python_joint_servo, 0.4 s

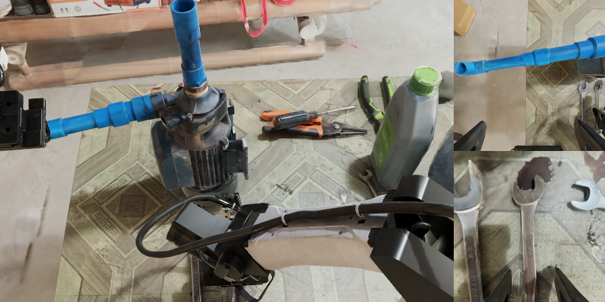R joints 57 89 44 -34 17 55, 189 -24 18, 33 0 -94, 1 -100 1, 44. L joints 13 78 98 -85 7 11, 274 274 296, 43 -2 -90, 1 -100 3, 92. Camera -135 6 774, 61 -4 -79, -6 -100 0
right.servo_j([0.990, 1.553, 0.765, -0.601, 0.291, 0.964])
right.gripper.move(0.044)
left.servo_j([0.230, 1.361, 1.706, -1.488, 0.126, 0.190])
left.gripper.move(0.092)

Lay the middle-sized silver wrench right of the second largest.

right.servo_j([0.978, 1.437, 0.922, -0.811, 0.282, 0.925])
right.gripper.move(0.045)
